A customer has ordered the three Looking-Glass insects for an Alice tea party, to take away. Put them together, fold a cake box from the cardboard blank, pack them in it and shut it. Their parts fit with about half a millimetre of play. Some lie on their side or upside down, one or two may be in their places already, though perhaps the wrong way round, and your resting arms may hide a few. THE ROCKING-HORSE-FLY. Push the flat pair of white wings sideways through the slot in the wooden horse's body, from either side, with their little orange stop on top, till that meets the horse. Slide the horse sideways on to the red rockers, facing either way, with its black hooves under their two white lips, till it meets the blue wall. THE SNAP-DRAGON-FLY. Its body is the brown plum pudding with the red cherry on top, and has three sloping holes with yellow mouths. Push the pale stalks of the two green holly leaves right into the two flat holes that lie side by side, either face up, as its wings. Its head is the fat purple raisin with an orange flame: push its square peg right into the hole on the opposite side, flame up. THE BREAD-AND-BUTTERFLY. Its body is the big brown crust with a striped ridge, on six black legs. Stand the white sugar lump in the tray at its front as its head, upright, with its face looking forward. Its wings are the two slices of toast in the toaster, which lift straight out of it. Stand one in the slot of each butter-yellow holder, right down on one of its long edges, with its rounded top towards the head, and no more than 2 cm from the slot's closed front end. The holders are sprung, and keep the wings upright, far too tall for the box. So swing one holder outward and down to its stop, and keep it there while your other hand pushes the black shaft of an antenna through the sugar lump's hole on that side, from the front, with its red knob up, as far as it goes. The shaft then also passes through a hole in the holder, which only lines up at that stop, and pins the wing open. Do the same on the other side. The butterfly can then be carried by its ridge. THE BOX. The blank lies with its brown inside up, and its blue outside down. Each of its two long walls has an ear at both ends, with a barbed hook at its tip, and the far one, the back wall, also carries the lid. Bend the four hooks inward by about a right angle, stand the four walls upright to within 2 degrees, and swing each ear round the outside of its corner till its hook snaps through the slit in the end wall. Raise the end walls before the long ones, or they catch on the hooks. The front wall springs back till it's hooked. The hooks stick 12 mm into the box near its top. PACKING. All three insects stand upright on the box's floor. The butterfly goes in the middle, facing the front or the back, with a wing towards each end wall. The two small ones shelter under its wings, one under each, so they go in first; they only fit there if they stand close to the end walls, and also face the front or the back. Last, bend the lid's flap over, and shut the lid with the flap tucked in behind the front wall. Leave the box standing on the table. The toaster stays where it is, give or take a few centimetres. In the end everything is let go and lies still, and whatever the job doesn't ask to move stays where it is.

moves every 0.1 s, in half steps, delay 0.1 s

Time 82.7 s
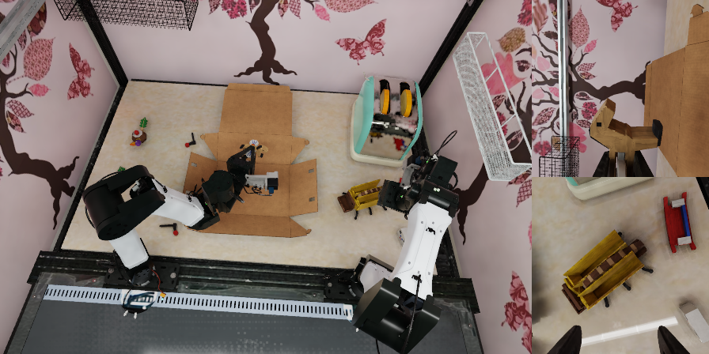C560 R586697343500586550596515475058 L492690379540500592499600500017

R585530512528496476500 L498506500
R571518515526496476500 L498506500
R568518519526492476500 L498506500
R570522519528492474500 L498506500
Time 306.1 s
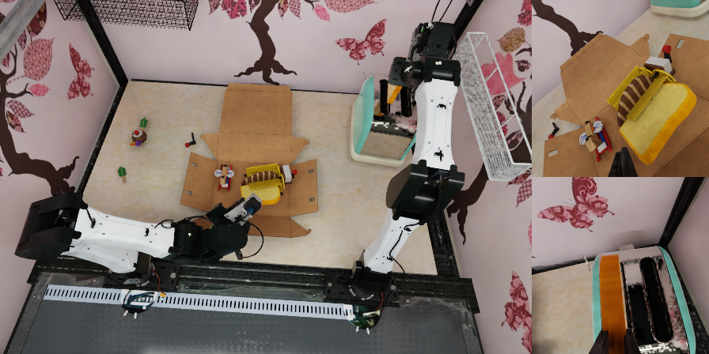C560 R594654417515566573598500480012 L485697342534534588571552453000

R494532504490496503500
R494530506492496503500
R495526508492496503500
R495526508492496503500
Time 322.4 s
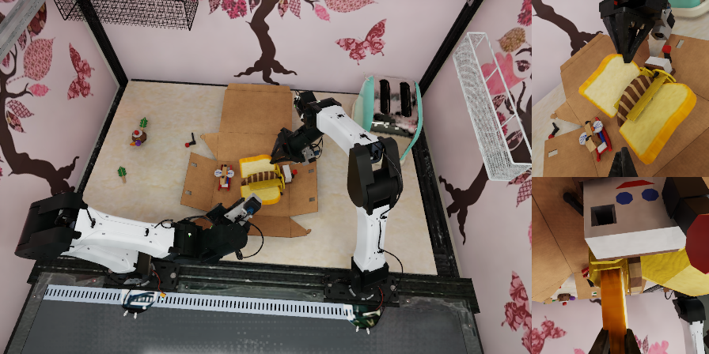C560 R504705377432572484521497402012 L485697342534534588571552453000

R500506500
R500504500
R500504500
R500504502
R500504502
R498504502
R498504502
R498504502
R500504502
hold
R500510502
R500516502
R500522502
R500524502
R500520502
R500516502
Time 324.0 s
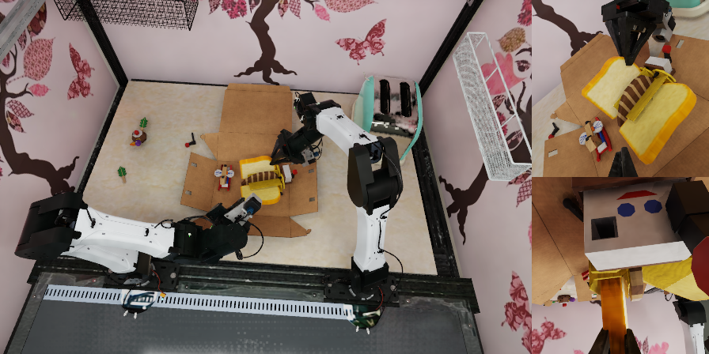C560 R504707377432572484521497402012 L485697342534534588571552453000

R500512502
R500512502
R500512500
R500512500
R500510500
R500510500
R500510500
R500510500
R500510500
R500510500
R500510500
R500506500
R500504500
R500500500500500500500
R500498502
R500498502
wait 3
R500498502502500500526
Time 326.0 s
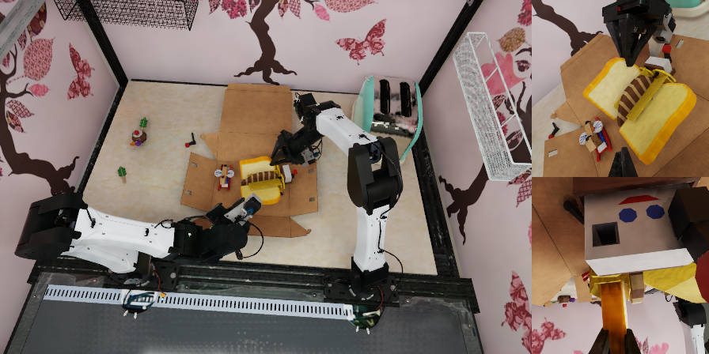C560 R504707377432572484521498402012 L485697342534534588571552453000

R500498502502500500526
R500498502500500500516
hold
hold
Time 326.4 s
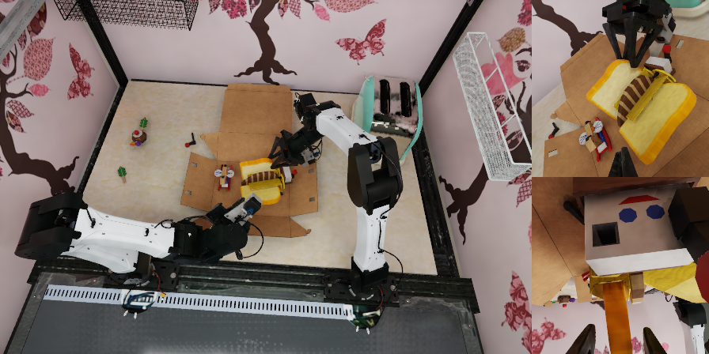C560 R504707377432572484521498402037 L485697342534534588571552453000

hold
hold
hold
hold
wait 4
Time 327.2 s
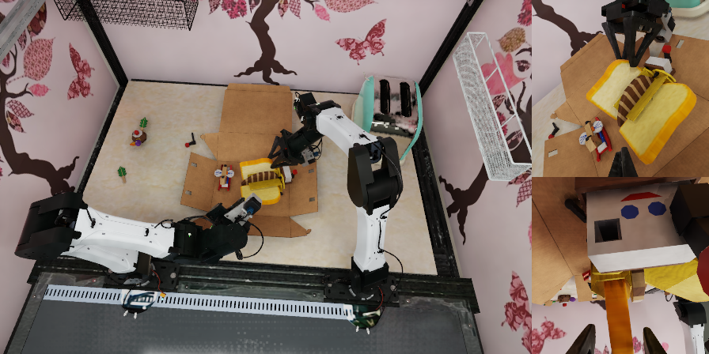C560 R504707377432572484521498402037 L485697342534534588571552453000

hold
R514488503
R529472506
R539462507
R547458506
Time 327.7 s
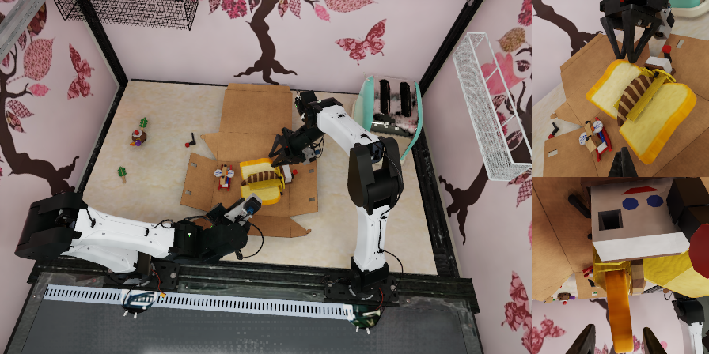C560 R506704378432572484521499402037 L485697342534534588571552453000

R534472497
R517486491
R505498488
R501500490
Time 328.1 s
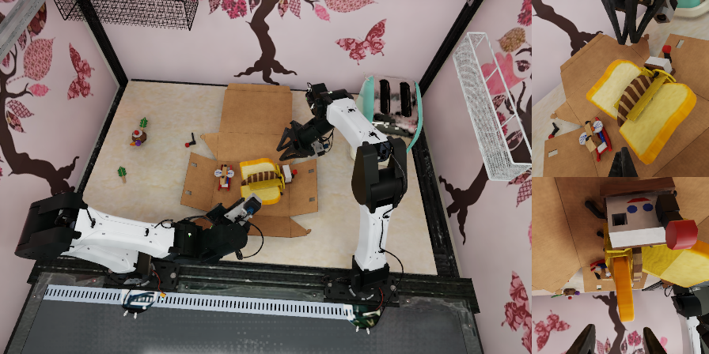C560 R511700379432572485520499402037 L485697342534534588571552453000

R500500494
hold
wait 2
R510490499 L484496525492490497527
R520478502 L468492551481480493527
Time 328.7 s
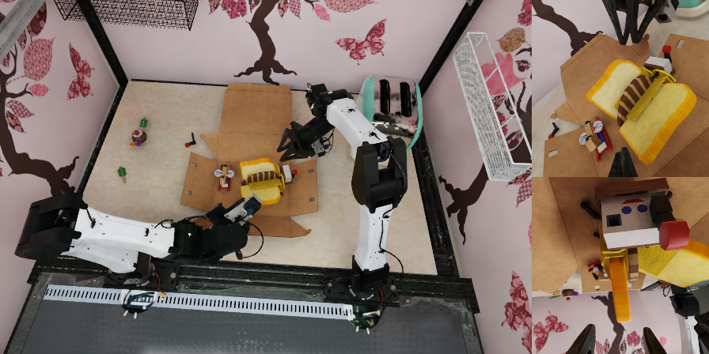C560 R511700379433572484521498402037 L485697342533534588571552453005

R520476502 L466490555479480492517
R526470504504498502500 L466488559475478488500
R528472500504494500500 L466496559471480486500
R522474498504492500500 L470502550473482490500
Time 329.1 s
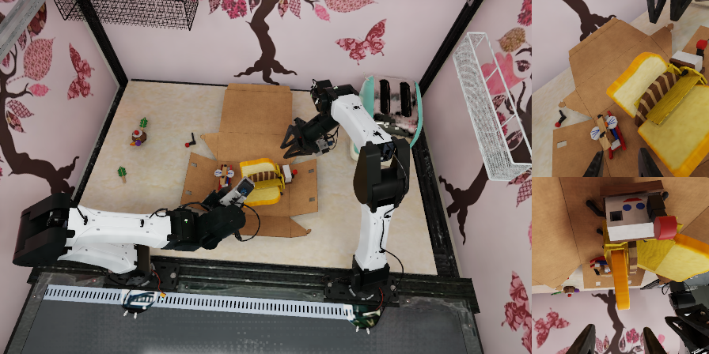C560 R514696379432572485522500402037 L478696351523541588578546458027

R512478495514484501500 L470504552473482488500
R503490490520476498500 L470506554471482486500
R501498490518476499500 L474504550475482486500
R499494490524474498500 L472508552473482486500
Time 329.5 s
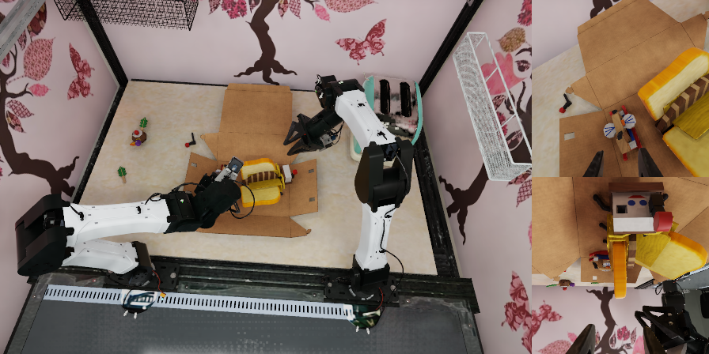C560 R516693379433572485528506404037 L471696361514550586586537465027

R495488492530470498500 L472516554469482488500
R495488492528472498500 L476514550471484490500
R491482491532470498500 L474514554471482488500
R491478491536468499500 L472516554469480486500
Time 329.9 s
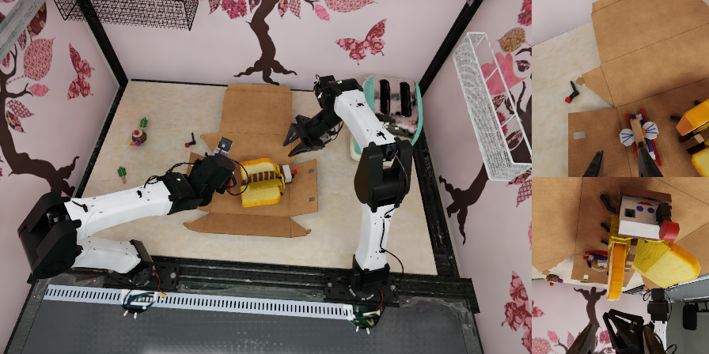C560 R516693379435574484540516410037 L465697370506559580591529471027

R493478490532472500500 L474514548473482488500
R491472491536470499500 L472516552471480486500
R491472491538468499500 L472518552469480486500
R493474492534470499500 L474516550473482486500
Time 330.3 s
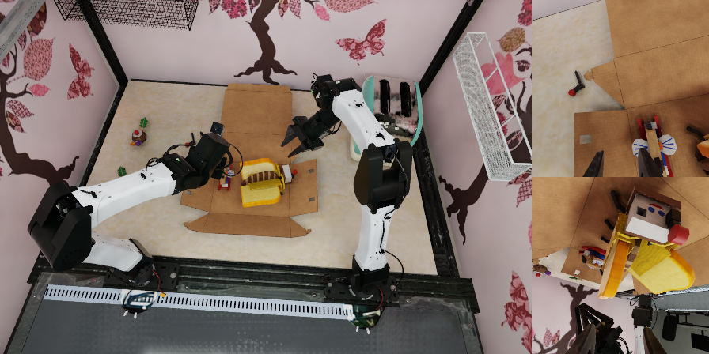C560 R515692378437576484552526419037 L460699379500569573596521480027

R491474493536468499500 L470520552471480486500
R491474493538466499500 L468522553469478486500
R491472493534472499500 L474518548473480488500
R491468493536470499500 L470522548471480486500
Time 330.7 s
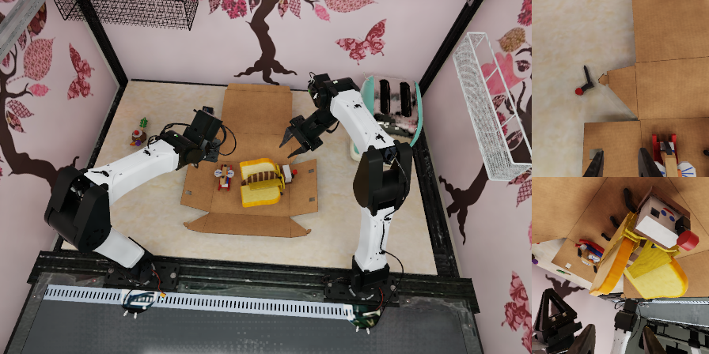C560 R514691376439578485563536431037 L454701390495577563599514490027

R494468494538468499500 L466526549469478486500
R494472494534470499500 L469522546473480486500
R492472495536468499500 L466526549471478486500
R491470493538466499500 L465530545467476486500
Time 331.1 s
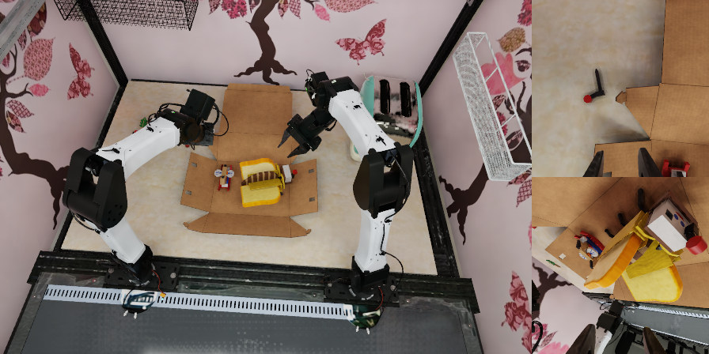C560 R513689376441579487571544445037 L448703399493584553600508501027

R492470495534470499500 L469526542471478488500
R492468495536468499500 L463532543469476488500
R492468495538466501500 L461538539465476487500
R493470492534470499500 L467534539469478486500
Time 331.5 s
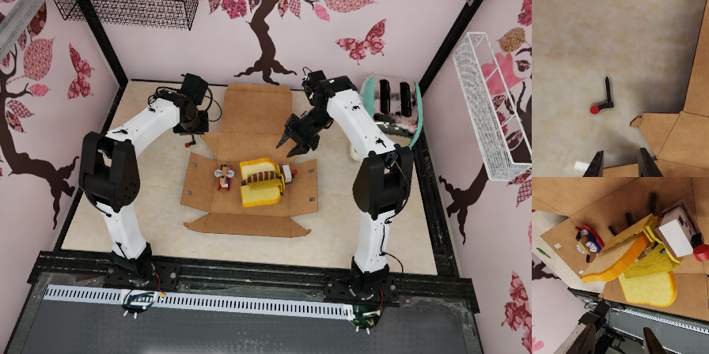C560 R512688375443581488578550462037 L443705409492590542599504512027

R491468493538466499500 L466550533471478488500
R489468491540462499500 L470564524469482488500
R489468491544458499500 L481568519475486492500
R487466493546454501500 L485568511481490493500
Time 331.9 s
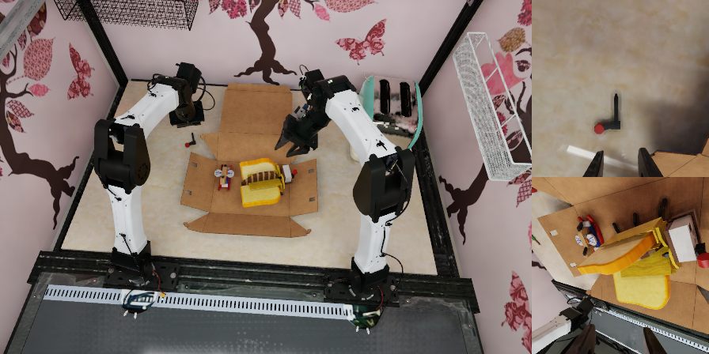C560 R511686373445583489583553482037 L438711417492594532597501522027

R490464495548454500500 L492564499488494495500
R490464495548452500500 L496558502492498495500
R488464495548452498500 L496550502494498496500
R488462495550452498500 L494542500494498496500
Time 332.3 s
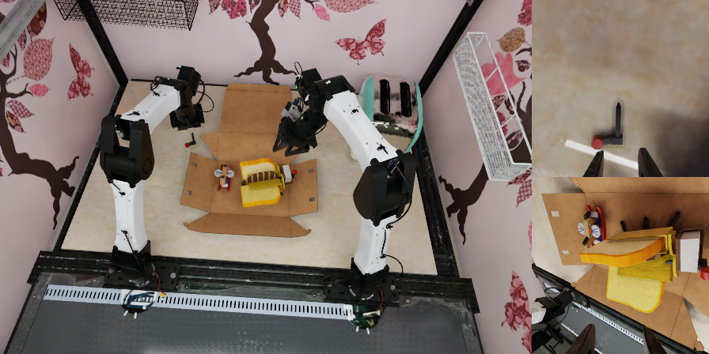C560 R509684371447584491584554510037 L437718419493596528597500524027

R488462495548452498500 L494532498494498496500
R488464495548452498500 L496524498494498496500
R488464495548452500500 L496524496494498498500
R488464495548452498500 L494524496494498498500
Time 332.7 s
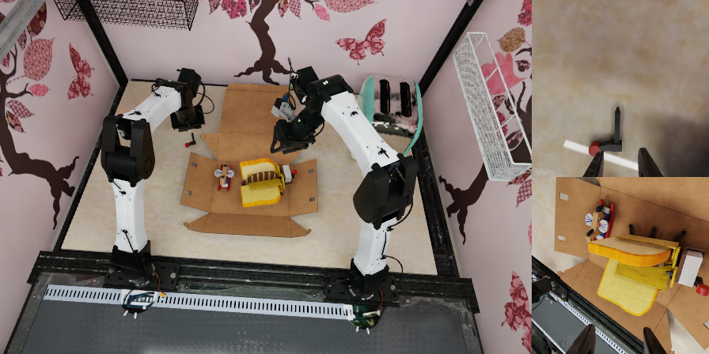C560 R508682370450586494579549538037 L437720419493596528597500524027

R488464495548452498500 L494524496494498498500
R488466497548452498500 L494524494494498498500
R486464499548452498500 L494524494494498498500
R486464501548452500500 L494524494494498498500
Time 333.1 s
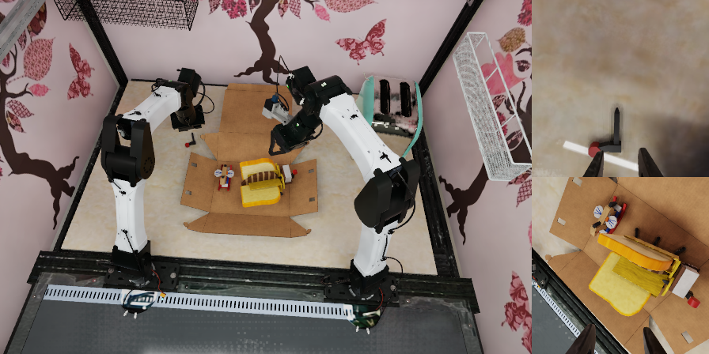C560 R506679368452588497568539562037 L437720419493596528597500524027

R484462501548452500500 L494522494494498498500
R484460501550452500500 L494522494492498499500
R484460499550452498500 L493522492492498499500
R484460499550452498500 L493522492492498499500
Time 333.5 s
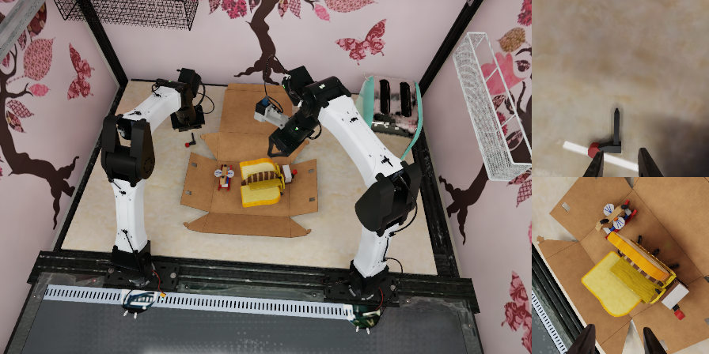C560 R505677366453589501551526582037 L437720419493596528597500525027

R484460499548452498500 L493522492492498499500
R484462501548452498500 L493522492492498499500
R484462501548452498500 L494522494492498499500
R484460501548452498500 L496520494494498498500
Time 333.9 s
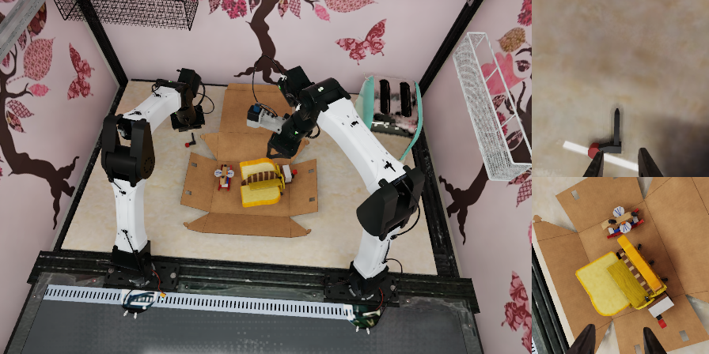C560 R503675365455589505531510595037 L437721419493596528597500525027

R486464503538464501500 L496514494
R486464503536466501500 L500506496
R486464503538466499500 L500506496
R486464503534470501500 L500504496
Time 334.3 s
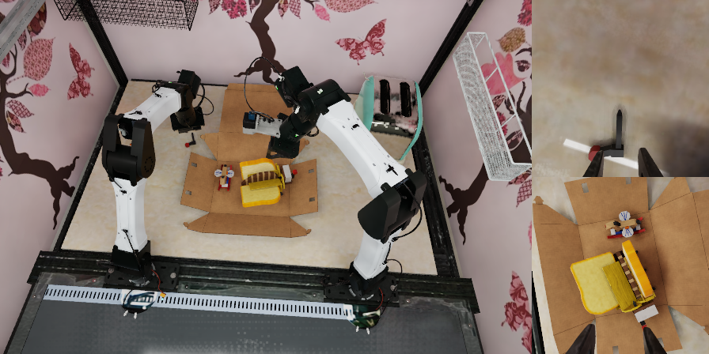C560 R502673364456589508512497599037 L436722419493596526597500525027

R484460501536468501500 L500506496
R484460501538466501500 L500506496
R486462503534472501500 L500506496
R488466505526480504500 L500506496
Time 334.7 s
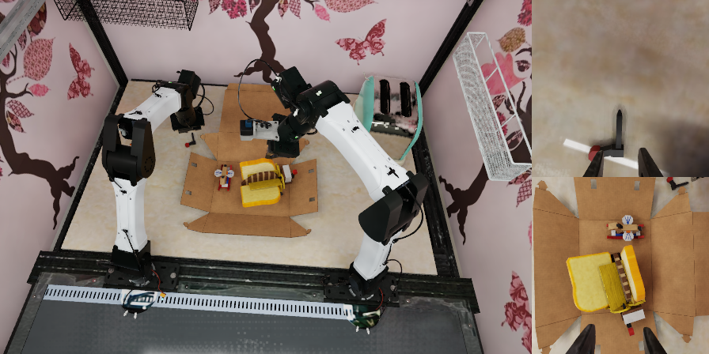C560 R501672363456589511495486599037 L436722419493596526597500525027

R490470507520490504500 L500506496
R491472509517494507500 L498506496
R490472507515498507500 L498504496
R490474507513498507500 L498504496
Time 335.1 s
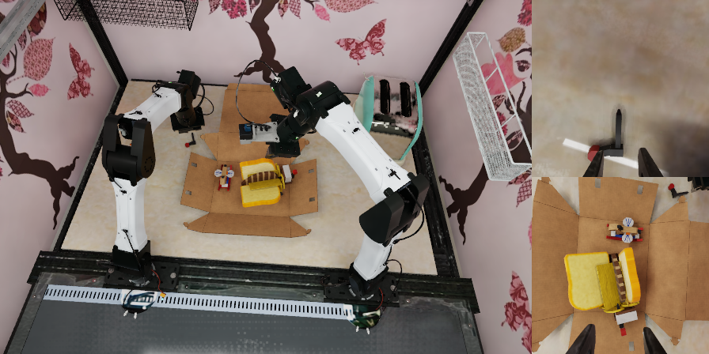C560 R501671363457589512489481598037 L436722419493596526597500525027

R490474507513500507500 L498502498
R492474505513500507500 L498504498
R490474505513500507500 L498502498
R490474505513500507500 L498502498
R490474505511500507500 L498502498
R492474505511500507500 L498502498
R492474505511500507500 L498504498
R492476505511500507500 L498502498
R492476505511500507500
R492476505511500507500
R492476505511500507500
R492476505511500507500 L498516502
R492478503510500505500 L498528506
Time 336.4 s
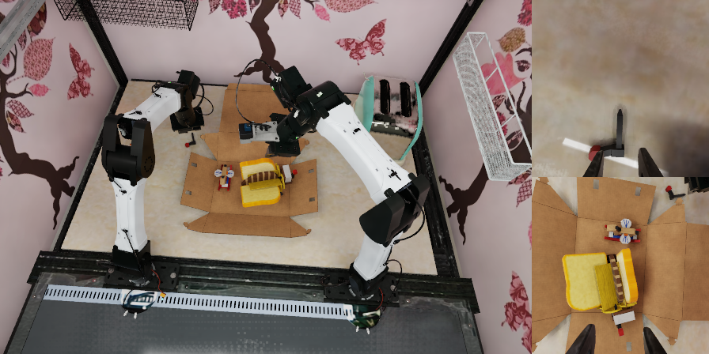C560 R501670363456589514489479597037 L436722419494596526597500525027

R494486502506500504500 L498528506
R494494502 L499528510
R496500504 L499524514
R496500504 L499520516
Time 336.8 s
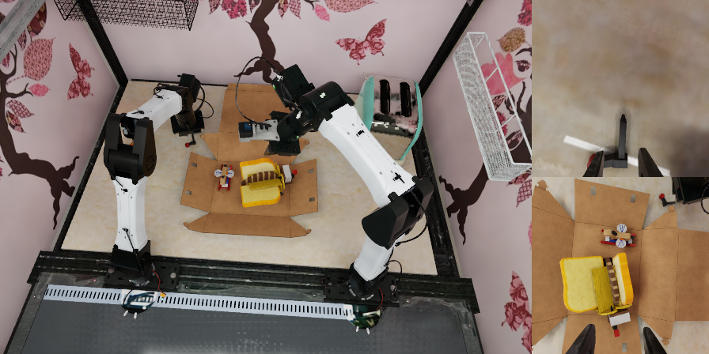C560 R500668363454587516489476596037 L435727419493597524597501526027

R498500504 L499516514
R496500504 L499516512
R496500504 L501514514
R496500504 L501516514
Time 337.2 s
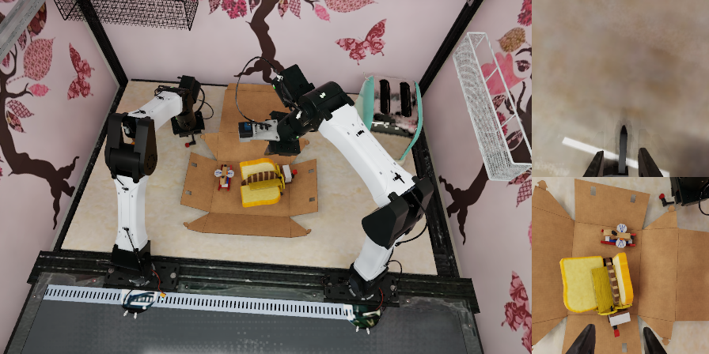C560 R500668363454587517489476596037 L435729420493597524596500526027

R496500504 L501518512502500500500
R498500504 L501516512
L501508512
L501502510
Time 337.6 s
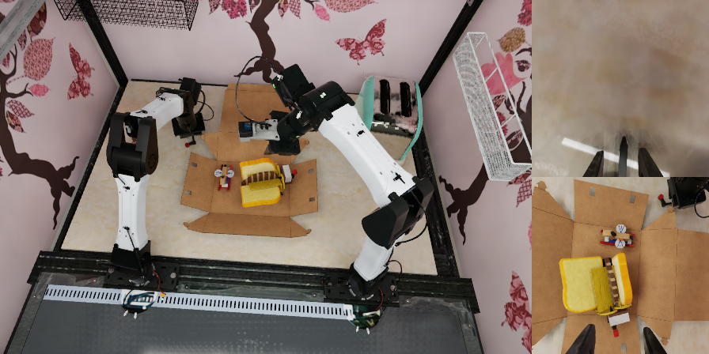C560 R500668363454587517489475596037 L435732421493597524596500527027

L503500508
L503500508
L503500508
L503500508
L503500508
L503500508
L503500508
L502498506
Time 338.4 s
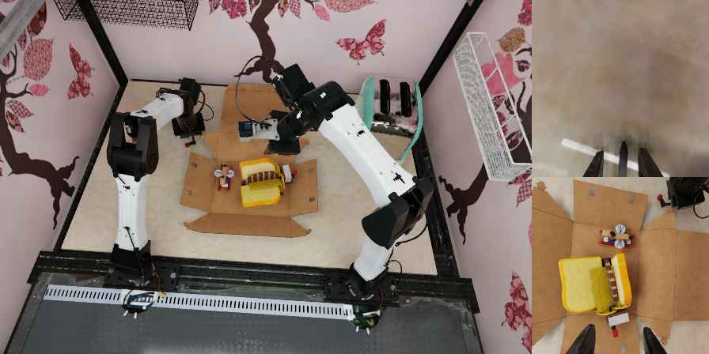C560 R500667363454587517489475596037 L435733421493597524596500527027

L502498506
L502498506
L502498506
L502498506
L502498506502502500495
L502498506502502500495
L502498504502502500490
L502498504500500500490
L502498502500500500490
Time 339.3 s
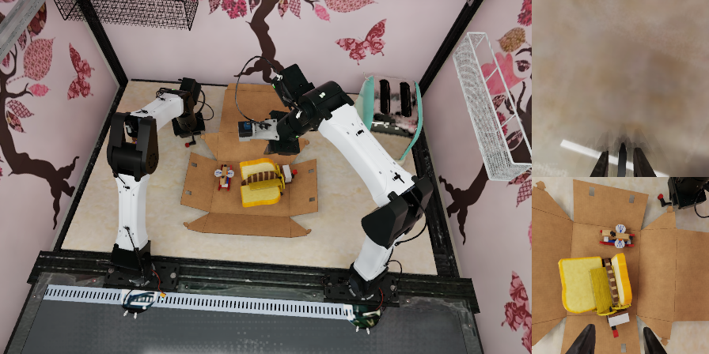C560 R500668364454587517489475596037 L435733422493597525596500527017

L502498500500502500493
L502498500500502500495
L502498500500502500495
L502498498498502500495
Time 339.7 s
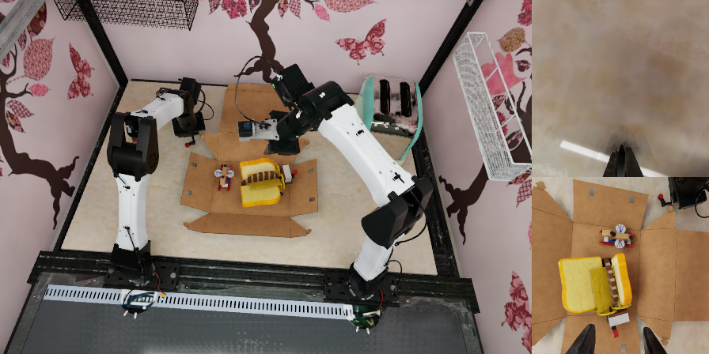C560 R500668364454587517489475596037 L435733422493596525596500527006

hold
hold
L502498498500500500505
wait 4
L500466498
L500434498
L500404500
L500382500
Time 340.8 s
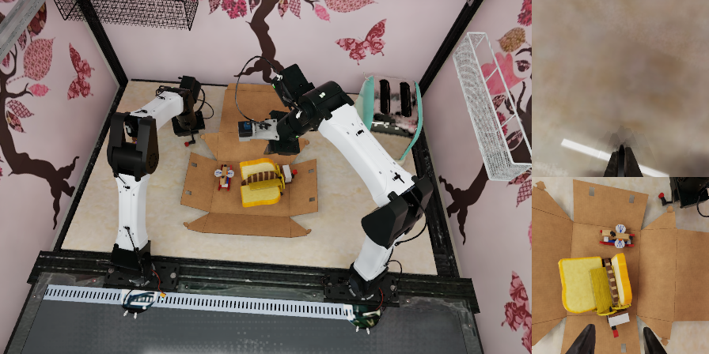C560 R500668364454587517489475596037 L435730422493597525596500527005

L499408492
L497438484
L496464478
L497464484
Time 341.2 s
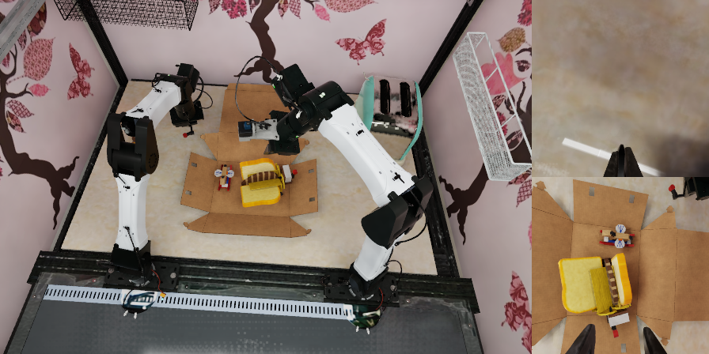C560 R500668364454587517489475596037 L435721423493597525596500527005

L499464492
L500462494
L500462496
L500462496
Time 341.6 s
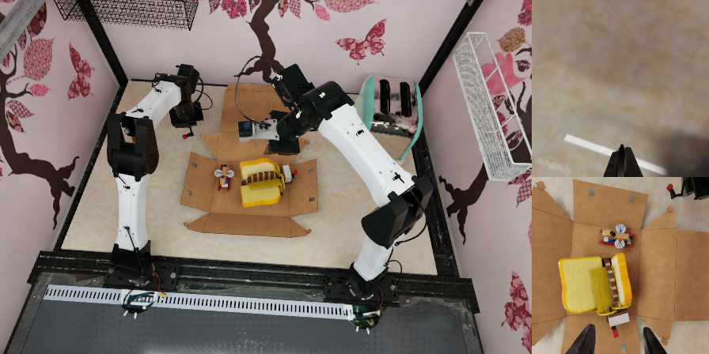C560 R500668364454587517489475596037 L435721422493597523596501527005

L500462498
L500462498
L500462498
L500462498
L500462498
L500462500506500500500
L500462500506500500500
L500462500508500499500
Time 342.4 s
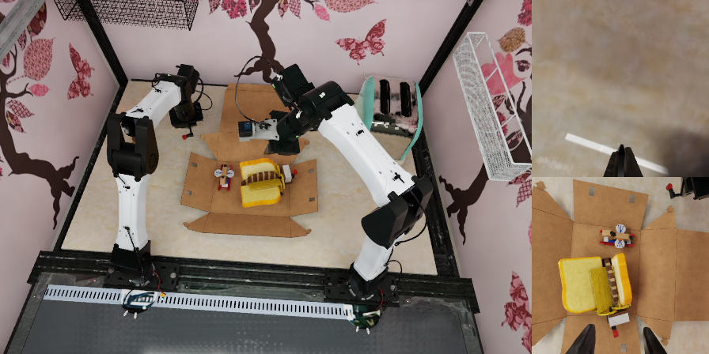C560 R500668364454587517489475596037 L435721422492597522596501527005

L500462502508500499500
L500462502508500499500
L500466502506500500500
L500468502506500500500
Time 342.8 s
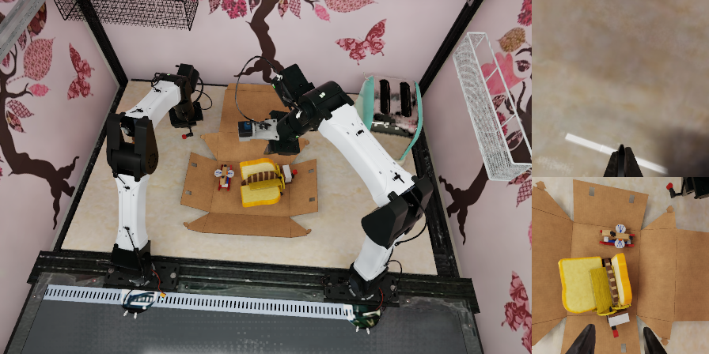C560 R500668364454587517489475596037 L435721422492597522596501527005

L500468502506500500500
R502488498502496500500 L500448502506500500500
R506478496504494498500 L500428502506500500500
R504486496502494498500 L504412498508504497500
R504502494 L507410489508508497500
R502520494498496496500 L516430473510524493500
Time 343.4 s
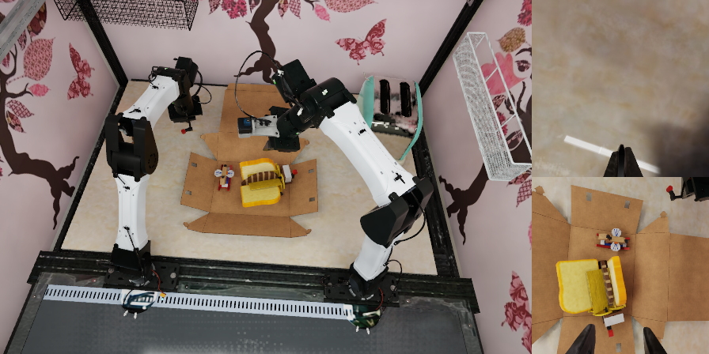C560 R499664364453586519489473596037 L435714423493597525596500527005

R498526496 L527440466515538489500
R498524496 L533450461519548487500
R498514496 L542458471525552486500
R498508496 L547462482529554486500
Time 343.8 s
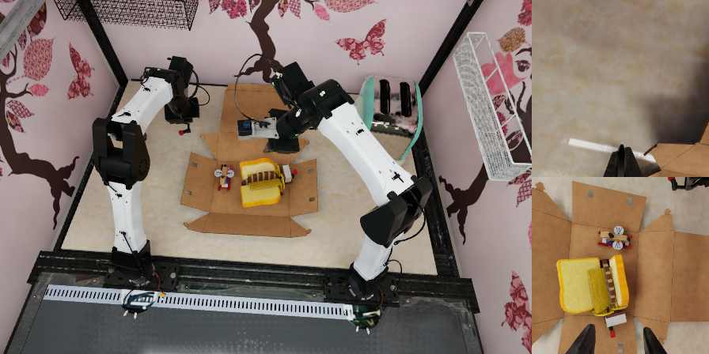C560 R499667364453587518488474596037 L437708416501596527599495512005

R500510494 L549466484531556486500
R500510494 L553464486535558485500
R502510494 L555462486537558487500
R502508494 L555460486539558487500
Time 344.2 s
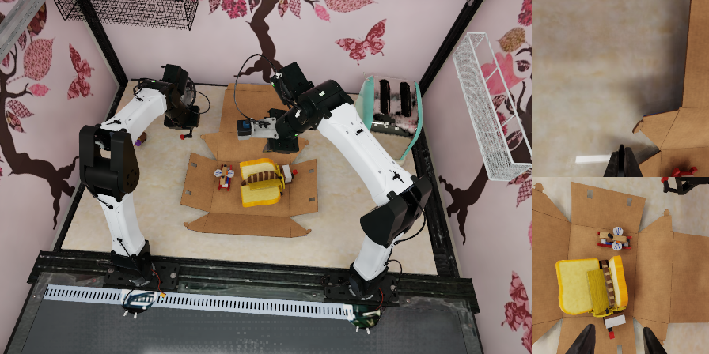C560 R499667364453587518488474596037 L441707411514593534599489488005

R502508494 L555458486539558487500
R502508494 L555458484541556487500
R502508494 L555458484541556489500
R502508494 L555458482543556489500
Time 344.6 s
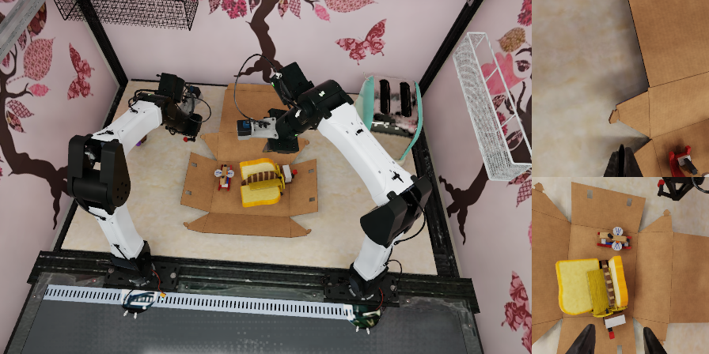C560 R499667364453587518488474596037 L446706406528587540592487463005

R502508494 L555458482545556491500
R502506494 L555458480545556491500
R500502496 L555458480547556490500
L555456480547556490500
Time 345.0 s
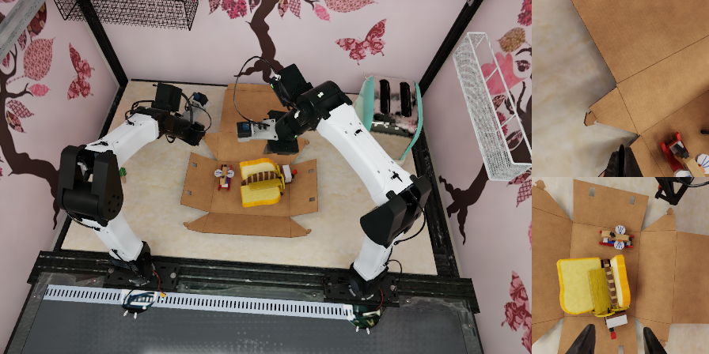C560 R499668364454587517487475596037 L452704401541580545580492441005

R500496498 L554456478547554490500
R502496498 L554456478549554490500
R502496498 L554456476551554490500
R502496498 L554456472552552492500
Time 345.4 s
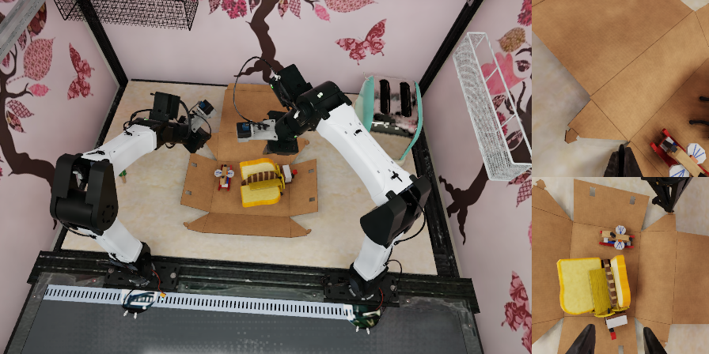C560 R499668364454587517487475596037 L457703397553571546565501424005

R502496498 L552454472554552492500
R502496498 L552452472556552492500
L550454470555552490500
L550456470555550490500
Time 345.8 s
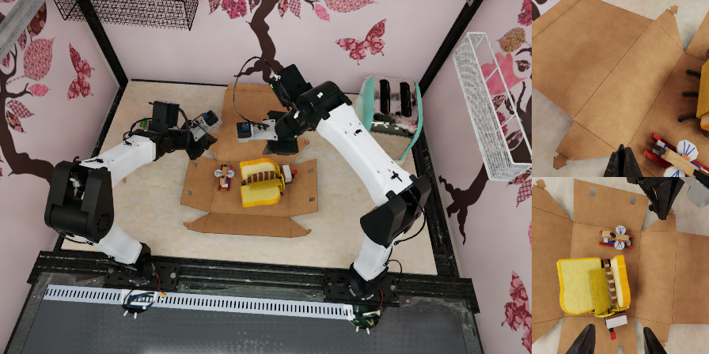C560 R499668364454587517487474596037 L462701393565561546547515413005

R502496498 L552456466556550492500
L552454466558548492500
L549452464558548492500
L547454464559546489500
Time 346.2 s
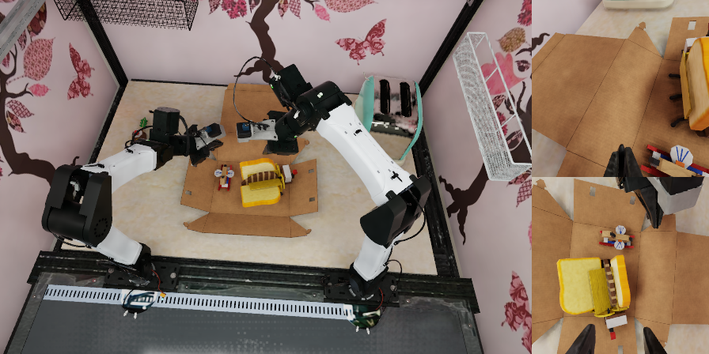C560 R499668364454587517487474596037 L467699388575551542529532410005

L545456464559546489500
L545456460559546489500
L545454460559544489500
L543456459559544489500
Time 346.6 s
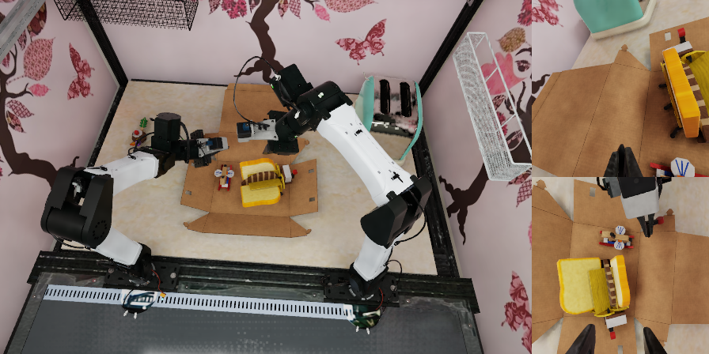C560 R499668364454587517487474596037 L473697384583540538514551415005

L543458457559542489500
L541460457561542489500
L541464457561540489500
L539468457559540489500
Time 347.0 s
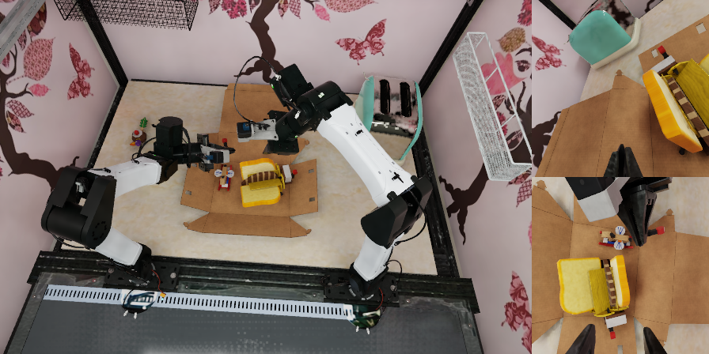C560 R499668364454587517487474596037 L478694379590530531501570428005

L537472457557538490500
L537478455557538490500
L537482453557538490500
L537482453557536490500
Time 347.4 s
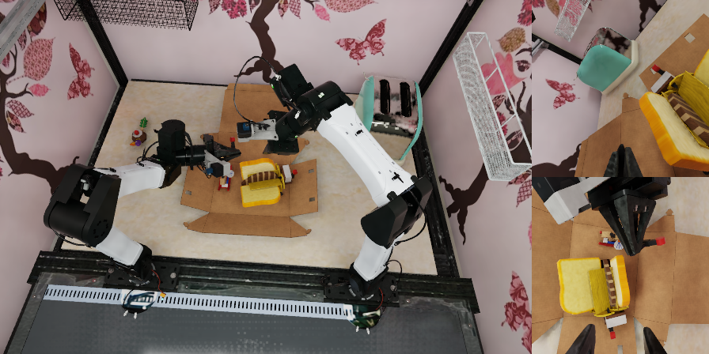C560 R499668364454587517487474596037 L483691375596520522494585448005

L535482453557536490500
L533482453557534488500
L531482454557534488500
L531486454555532488500
